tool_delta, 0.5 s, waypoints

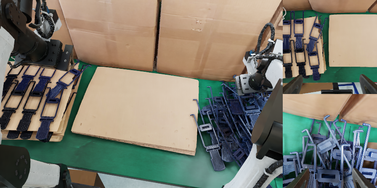R 393 628 497, 12 90 42, 99 -15 3, 71. L -239 428 429, 8 89 44, 99 -1 -17, 94. Camera 728, 0 80 60, 100 0 0

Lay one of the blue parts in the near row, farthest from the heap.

R504499529499504501499
